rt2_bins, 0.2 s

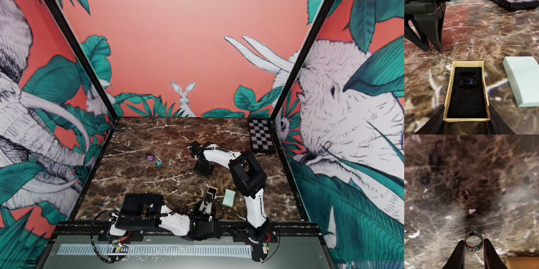R 273 -69 23, -4 1 -100, -34 -94 0, 20. L 138 -97 19, 86 -30 -42, -33 -94 0, 46. Camera -132 -54 874, 64 0 -77, 1 -100 1

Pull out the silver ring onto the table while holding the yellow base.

0 128 128 128 128 128 128 212 128 128 128 128 128 128 145
